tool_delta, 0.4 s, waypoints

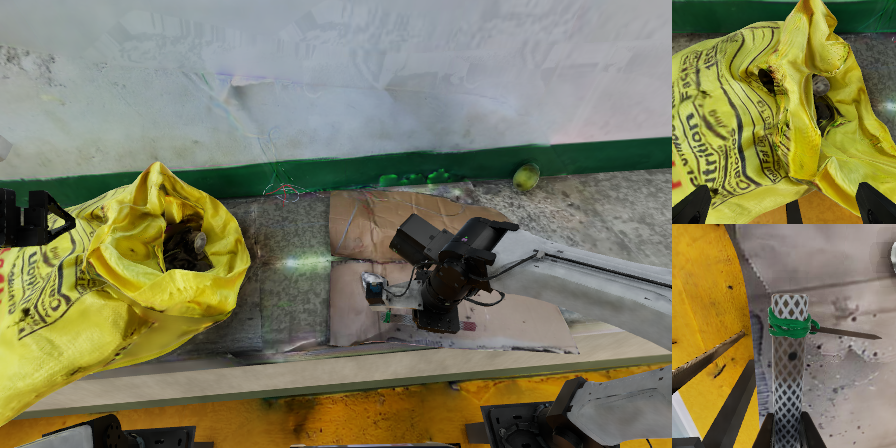R 148 614 189, -10 99 -7, 12 8 99, 17. L -419 375 245, -2 88 48, 100 -1 6, 95. Camera 692, -1 84 54, 100 2 0

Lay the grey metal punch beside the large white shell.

R361565479498499528495
